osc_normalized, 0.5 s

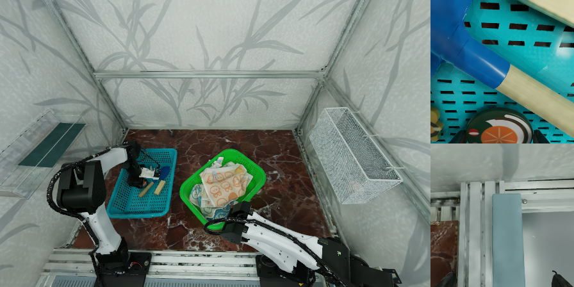R -35 -469 133, -3 -58 -81, -100 4 1, 75. L 341 339 21, -3 3 -100, -99 -10 3, 52. Camera -68 -66 820, 64 3 -77, 2 -100 -2

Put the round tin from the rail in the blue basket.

[-0.024, -0.007, -0.005, 0.022, 0.006, -0.013, -0.62, -0.001, 0.000, -0.015, 0.002, 0.003, -0.001, 0.00]
